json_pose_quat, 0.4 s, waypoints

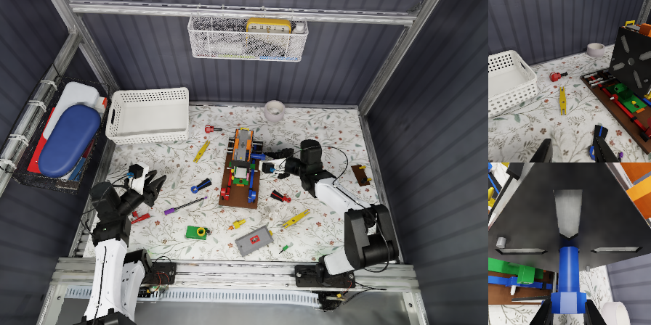R 378 -102 155, 50 77 -40, 70 -8 71, 27. L 273 259 201, 83 -50 -25, -51 -86 0, 36. Camera -100 -15 981, 48 -1 -88, 2 -100 2
{"right": {"position": [0.378, -0.102, 0.155], "rotation": [0.030, -0.493, -0.677, -0.545], "gripper": 0.027}, "left": {"position": [0.273, 0.259, 0.201], "rotation": [0.165, 0.761, -0.209, 0.592], "gripper": 0.036}}

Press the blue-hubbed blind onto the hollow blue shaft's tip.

{"right": {"position": [0.381, -0.089, 0.155], "rotation": [0.030, -0.498, -0.679, -0.539], "gripper": 0.000}, "left": {"position": [0.274, 0.259, 0.199], "rotation": [0.167, 0.762, -0.210, 0.589]}}
